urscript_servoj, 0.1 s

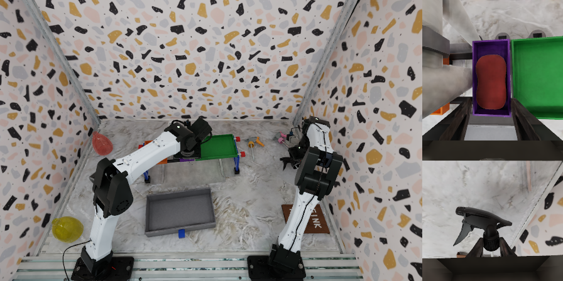R joints -22 130 114 -75 1 -36, 406 -470 73, -2 -1 -100, 24 -97 0, 29. L joints -42 124 116 -66 -23 -42, 399 27 164, 46 11 -88, 8 -99 -9, 61. Camera -128 -58 873, 64 -2 -77, -1 -100 1
servoj([-0.3829, 2.2775, 1.9908, -1.3064, 0.0157, -0.6240]) # right
rq_move(175) # right
servoj([-0.7355, 2.1559, 2.0275, -1.1556, -0.4048, -0.7382]) # left
rq_move(87) # left

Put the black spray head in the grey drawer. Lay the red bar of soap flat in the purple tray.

servoj([-0.3770, 2.2656, 1.9737, -1.2983, 0.0154, -0.6244]) # right
rq_move(255) # right
servoj([-0.7402, 2.1539, 2.0377, -1.1752, -0.4048, -0.7434]) # left
rq_move(90) # left
